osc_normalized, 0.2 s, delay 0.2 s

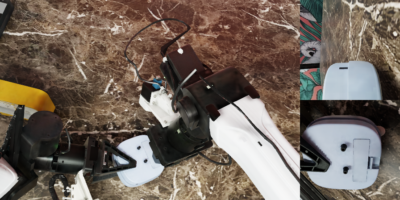R 227 -6 103, -31 32 -90, 56 -70 -44, 13. L 200 55 44, 16 -93 -32, -22 29 -93, 38. Camera 124 -13 754, 30 8 -95, 25 -97 0

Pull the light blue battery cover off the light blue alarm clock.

[0.010, 0.009, -0.060, 0.009, -0.007, -0.003, 0.74, -0.002, -0.003, 0.000, 0.000, 0.000, 0.000, 0.54]
